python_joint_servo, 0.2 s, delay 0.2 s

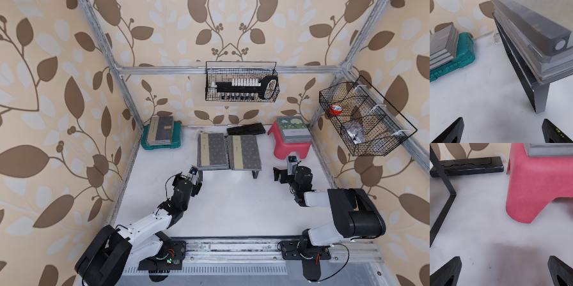R joints 1 88 20 41 -4 -3, 371 -289 66, 89 8 -46, 9 -100 0, 95. L joints -33 61 15 18 -27 8, 297 205 114, 91 -5 -42, -20 -92 -34, 81. Camera -120 71 887, 63 1 -77, 0 -100 -1
right.servo_j([0.012, 1.533, 0.343, 0.712, -0.064, -0.045])
right.gripper.move(0.095)
left.servo_j([-0.581, 1.066, 0.269, 0.311, -0.478, 0.146])
left.gripper.move(0.081)

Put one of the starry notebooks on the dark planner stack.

left.servo_j([-1.178, 1.333, 0.494, 0.178, -1.138, 0.416])
left.gripper.move(0.067)
